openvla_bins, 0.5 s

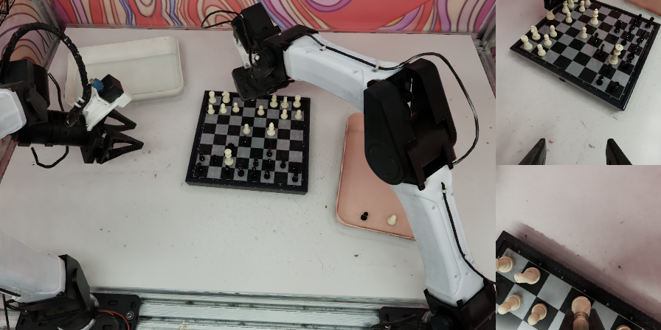R 9 -168 861, -20 5 98, 92 -34 21, 12. L -217 -55 734, 75 4 66, 42 75 -52, 44. Camera 708, -1 -53 -85

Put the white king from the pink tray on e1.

128 127 128 127 128 128 15 129 128 128 128 128 129 128
